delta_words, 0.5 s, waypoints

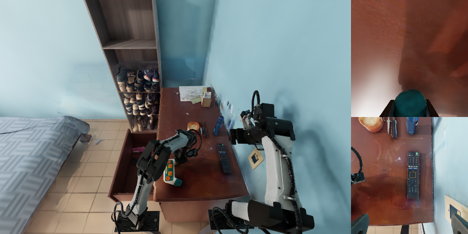R 310 534 373, -1 89 45, 100 2 -1, 94. L 12 812 394, -17 98 -5, 25 0 -97, 32. Camera 839, 0 72 70, 100 0 0

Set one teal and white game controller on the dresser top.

R right 0 L right 2 down 6 away 3 tipaway 0 open 42
